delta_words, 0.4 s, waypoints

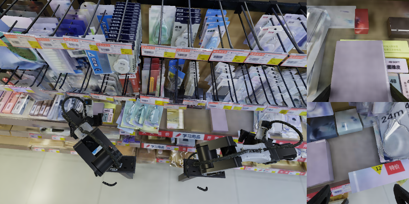R 501 806 259, 23 65 73, 95 2 -32, 93. L -320 876 392, 4 69 72, 100 -2 -3, 77. Camera 924, 1 88 48, 100 -1 0

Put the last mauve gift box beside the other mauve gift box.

R right 0 open 1 L right 8 up 13 near 41 tipnear 1 close 5
